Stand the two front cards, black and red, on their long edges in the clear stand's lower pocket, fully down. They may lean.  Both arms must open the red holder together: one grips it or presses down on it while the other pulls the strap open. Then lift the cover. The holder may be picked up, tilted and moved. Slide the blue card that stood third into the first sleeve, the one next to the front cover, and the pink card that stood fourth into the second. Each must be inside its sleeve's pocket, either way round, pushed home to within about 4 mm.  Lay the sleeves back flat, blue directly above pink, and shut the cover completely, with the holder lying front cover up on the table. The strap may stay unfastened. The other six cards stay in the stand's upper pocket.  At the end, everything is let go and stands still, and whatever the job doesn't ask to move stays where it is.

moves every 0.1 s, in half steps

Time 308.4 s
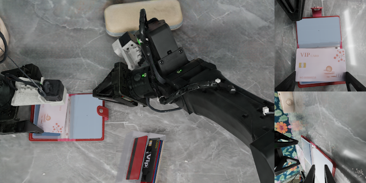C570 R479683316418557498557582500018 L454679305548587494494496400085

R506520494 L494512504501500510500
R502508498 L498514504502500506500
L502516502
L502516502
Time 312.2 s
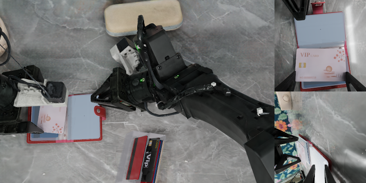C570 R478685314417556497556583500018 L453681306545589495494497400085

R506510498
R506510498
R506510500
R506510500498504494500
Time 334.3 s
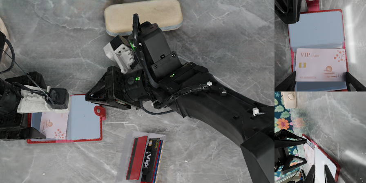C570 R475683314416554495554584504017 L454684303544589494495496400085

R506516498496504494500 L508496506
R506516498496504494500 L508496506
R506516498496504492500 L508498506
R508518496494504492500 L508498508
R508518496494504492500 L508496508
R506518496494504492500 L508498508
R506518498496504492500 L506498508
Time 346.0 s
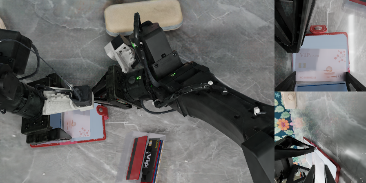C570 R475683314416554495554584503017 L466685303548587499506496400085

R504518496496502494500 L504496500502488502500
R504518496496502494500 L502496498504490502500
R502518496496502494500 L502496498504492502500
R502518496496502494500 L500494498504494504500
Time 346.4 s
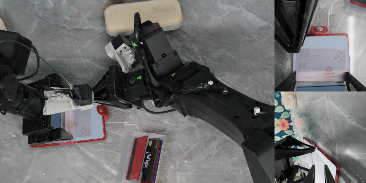C570 R475683314416554495554584503017 L466685303550587500508495400085

R502518496496502494500 L500494498504494504500
R502518494496502494500 L500494498504494504500
R502518494496502494500 L500494498504494504500
R502518494496502494500 L498494498504496504500
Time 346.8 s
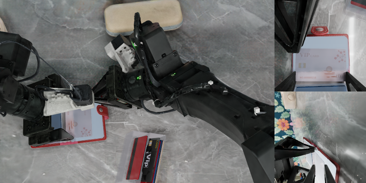C570 R475683314416554495554584503017 L466685303550587501510495401085

R502518494496502494500 L498494500504498504500
R502518494496502492500 L496494500504500504500
R502518496496502494500 L496494502
R502518496496502494500 L496496502
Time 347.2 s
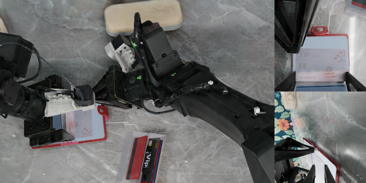C570 R475683314416554495554584503017 L466685303549587502511496401085

R502518494498502492500 L496496502
R502518496498502492500 L496496502
R502518496496502492500 L496496502
R502518496498502492500 L496496502502500502514
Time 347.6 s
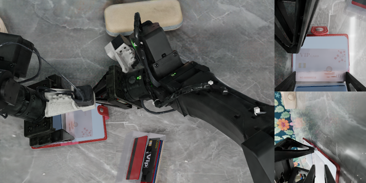C570 R476683314416554495554584503017 L466684303548588502511497401086

R502518496498502494500 L498496502502500502510
R502516496498502494500 L498500502500500502507
R502516496498502494500 L492518498
R502518494496502494500 L490530495492498506500
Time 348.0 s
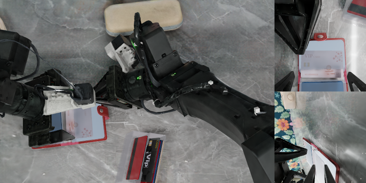C570 R476683314416554495554584503017 L467680303550587505510500400094

R502516496496502494500 L490530497492498506500
R502516496498502494500 L486516497494498506500
R502516496498502494500 L480498497494498504500
R502516496498502494500 L480480501494492504495
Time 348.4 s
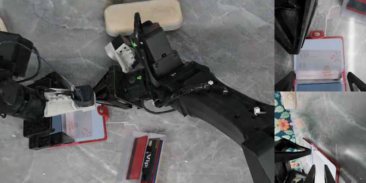C570 R476683314416554495554584503017 L467682302549587502509497400094

R502516494498502494500 L480470503494486502495
R502516496498502494500 L478472503488472501484
R502518494496502494500 L478474501482462501487
R502518494496502494500 L480472503480454501481
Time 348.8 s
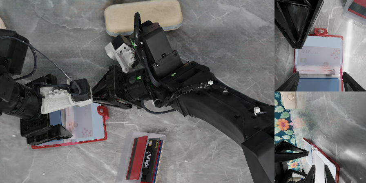C570 R476683314416554495554584503017 L466681302549587500519490402074

R502516494496502494500 L482468507480450501487
R502516496498502494500 L484468507480448501480
R502516496498502494500 L483466509480446501487
R502516496498502494500 L485468509480446501490
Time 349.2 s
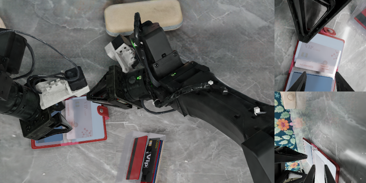C570 R476683314416554495554584503017 L465679302549587500539478411051

R502516494498502494500 L485470511480446501500
R502516494498502494500 L487474511480446501500
R502516494496502494500 L487474509480446501500
R502518494496502494500 L487476509480446501495
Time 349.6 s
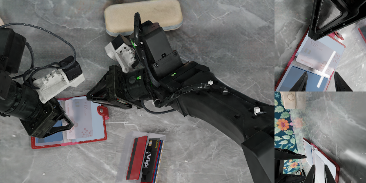C570 R476683314416554495554584503017 L465679302549587500558467426047

R502516494496502494500 L487476511480446501495
R502516496498502494500 L489476511480446501500
R502516496498502494500 L489478511480446501500
R502516496498502494500 L491478512480446501500
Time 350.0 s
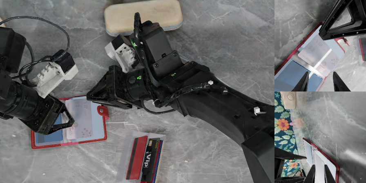C570 R476683314416554495554584503017 L465679302549587500573459446044

R502516494498502494500 L491480512480446501500
R502516496498502494500 L493482512480446501494
R502516494496502494500 L493482510480446503494
R502518494496502494500 L493482510480446503495
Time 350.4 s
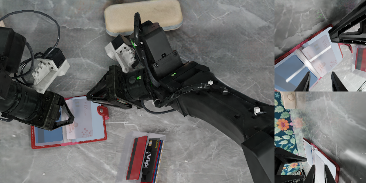C570 R476683314416554495554584503017 L465679303549587500583453471038

R502516496498502494500 L493484510480446503500
R502516496498502494500 L493486510482450503500
R502516494498502494500 L495488512484454503500
R502516494498502494500 L495492512488462503500
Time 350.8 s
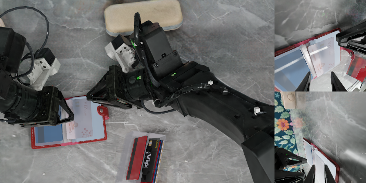C570 R476683314416554495554584503017 L465679303549587501587451496037

R502516494496502494500 L499498512492468504500
R502518494496502494500 L501502510494472504500
R502516494496502494500 L504506508496476504500
R502516496498502494500 L502506506498482504500
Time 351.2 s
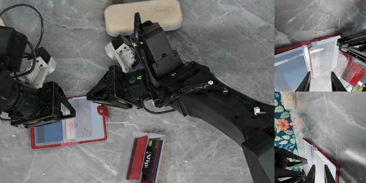C570 R476683314416554495554584503017 L466679304549587503587451508037

R502516496498502494500 L498508502498488506500
R502516496498502494500 L494506502500492506500
R502516494498502494500 L494506500500494506500
R502516494496502494500 L494506500502496506500
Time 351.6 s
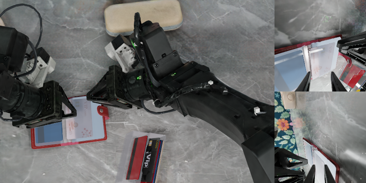C570 R476683314416554495554584503017 L466679304549587503586451511037

R502516494496502494500 L494506500502496506500
R502516494496502494500 L494504500
R502516496498502494500 L496500500
R502516496498502494500 L498496502
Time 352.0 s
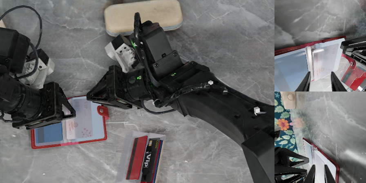C570 R476683314416554495554584503017 L466680304547588504587453512037

R502516496498502494500 L500496500
R502516496498502494500 L500494500
R502516496498502494500 L500494500
R502516496498502494500 L500492500
R502516494498502494500 L500494500
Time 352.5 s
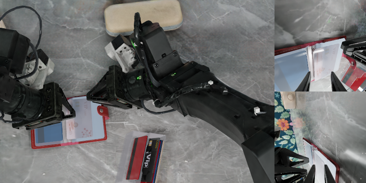C570 R476683314416554495554584503017 L466680304546588504588453512037

R502516494498502494500 L500496500
R502516494496502494500
R502518494496502494500
R502518494496502494500
R498506496498502494500
R494494496498502494500
R492482496498502492500
R490472497498500492500
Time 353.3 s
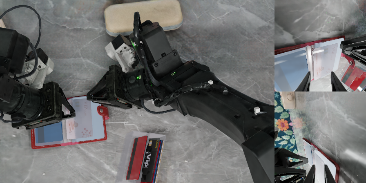C570 R476683314417555495555583502017 L466679304547588505588453512037

R502462498499492490488
R510452499501484490488
R504448496505482488490
R496438496509484486500
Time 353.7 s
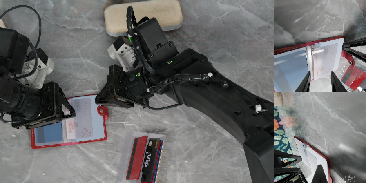C570 R479685313426566490566575500000 L466679304547588505588453512037

R490436499511488485500
R482430503515490485500
R475424509517490487500
R468422504519490489500
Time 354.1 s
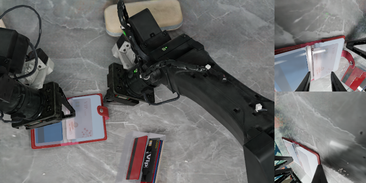C570 R483686313439578489579561501000 L466679304547588505588453512037

R464422502517490489500
R464426502517490487500
R464426502517492487500
R466428500515494489500
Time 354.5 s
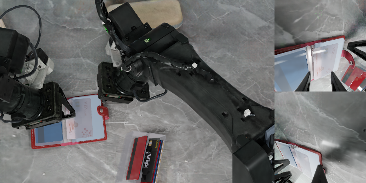C570 R483685313453588489588548505000 L466679304547588505588453512037

R461430490512494495500
R453434483512494503500
R447438477512496509500
R443436479511496515500
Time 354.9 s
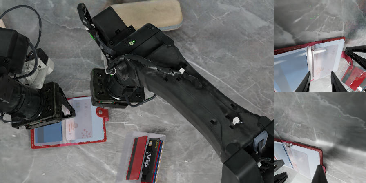C570 R482685310463592489592538508000 L466679304547588505588453512037

R445434487511498519500
R451432487511498523500
R453430489511500525500
R453430485511498525500
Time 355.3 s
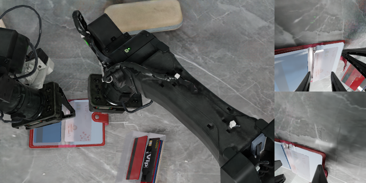C570 R481686308464593490593537507000 L466679304547588505588453512037

R451430483511498525500
R451430477509496523500
R449430473509496523500
R449430473507494522500
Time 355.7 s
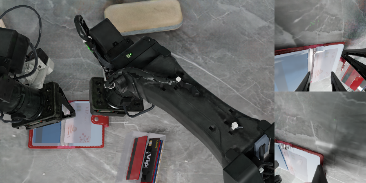C570 R482687307464593492593536507000 L466679304547588505588453512037

R447426477507494524500
R447426479507494524500
R447426479505494524500
R447426479505494524500
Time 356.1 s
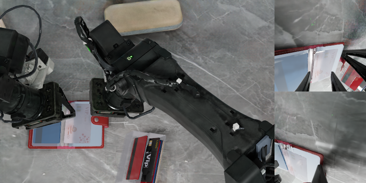C570 R482687307464593493593537507000 L466679304547588505588453512037

R447426479505494522500
R451428481505494522500
R462430496505496522500
R479440515507500518500
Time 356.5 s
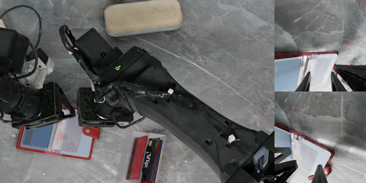C570 R476682300459591489590542510000 L466679304547588505588453512037

R493460524507502512500
R497482524508504506500
R501496522506504502500
R501498518
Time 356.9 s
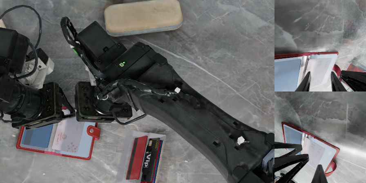C570 R475678302456589491589545510000 L466679304547588505588453512037

R499500512
R498500508
R500502504
R502506502
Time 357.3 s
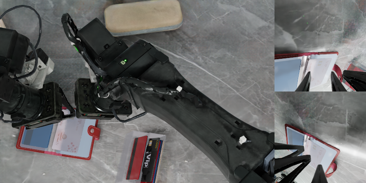C570 R475677303455589493588546510000 L466679304547588505588453512037

R502508500
R502506498
R502506498
R500506498
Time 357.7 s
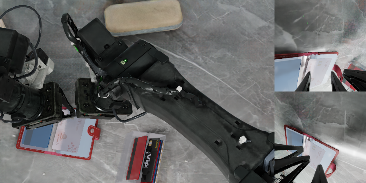C570 R475677304455589494589545511000 L466679304547588505588453512037

R500506498
R500506498
R500506498
R500506498 L498500498500506500500
R500506498 L498498496500512500500
R502506498 L496498494500518500500
R502504498 L498496496500520500500
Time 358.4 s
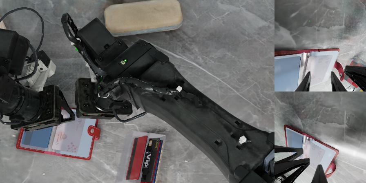C570 R475677304455589494589545511000 L466679302547588501588453507037

R500504498 L498496498502522498500
R500504498 L496500500500522498500
R500504498498506496500 L494502498500522500500
R498502498498512494500 L492502498500520500500
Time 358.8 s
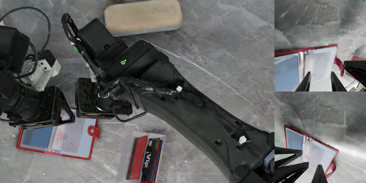C570 R475678304456589494589545509000 L466679301547588497588453497037

R498502500499518490500 L492500498500520500500
R498500500499522488500 L492500498500520500500
R494498496499522488500 L490502497498518500500
R494502492499522486500 L488506495498514500500
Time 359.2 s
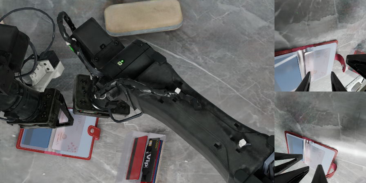C570 R475676305459591499591541501000 L465678300546588493588453489037

R496506492497522486500 L484510493498510500500
R498508494497524486500 L482512491
R500512494497524484500 L486512493
R503518490495522484500 L490510493
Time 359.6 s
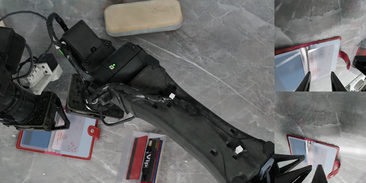C570 R473675305462593503592538491000 L463679299546588491587453486037

R501518484495516486500 L494506500
R501518480497510488500 L496504500
R499518478497506490500 L496504500
R499518476497504490500 L496504500
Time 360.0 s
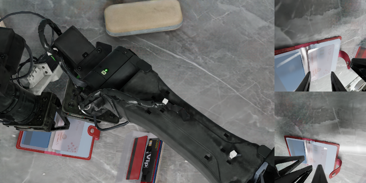C570 R473675303466594504593534486000 L463679299546588491587453485037

R499518474497502490500 L496504500
R502518472497502490500 L496504500
R503518478496500492500 L498504500
R505518476496500492500 L500504498
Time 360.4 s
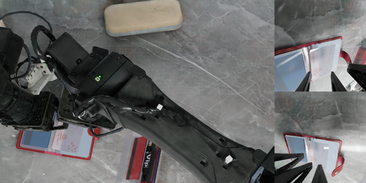C570 R471676301467594504593533486000 L463679299546588492587453485037

R505518474497500490500 L500504498
R505518476497502490500 L500504498
R505512480498500492500
R507512484498500494500
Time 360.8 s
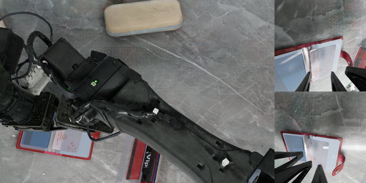C570 R471677299469595504594532486000 L463680299546588491587453486037

R509512488498500494500
R509510490498502494500
R506506492
R506506492
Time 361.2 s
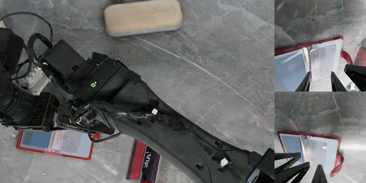C570 R472678299470595504594530485000 L463680299546588491587453486037

R504504492
R502498496
R500496498
R502496500
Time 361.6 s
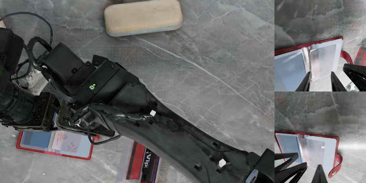C570 R472679298472596503595529485000 L463680299546588491587453486037

R500494500
R500496500
R500496500
R500494500
R500494500
R500496500
R500494500
R506498498
R514498497
R518498497502498500500
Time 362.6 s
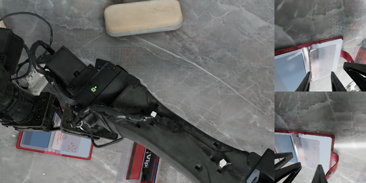C570 R474680297473596502595527484000 L463680299546588491587453486037

R516492501
R516490507504498504500
R518494509504498504500
R516498509
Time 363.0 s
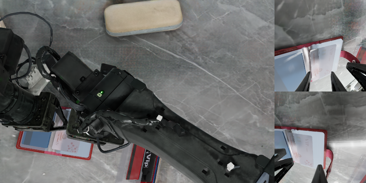C570 R477680294475597501596525485000 L463680299546588491587453486037

R514500509504498502500
R511502513
R509504517504500500500
R509502515
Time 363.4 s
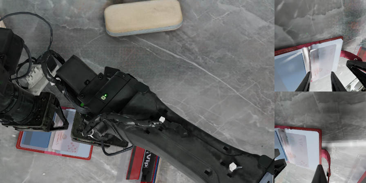C570 R479682293475597500596524485000 L463680299546588491587453486037

R509504515
R511508515504500500500
R511506515
R507498516
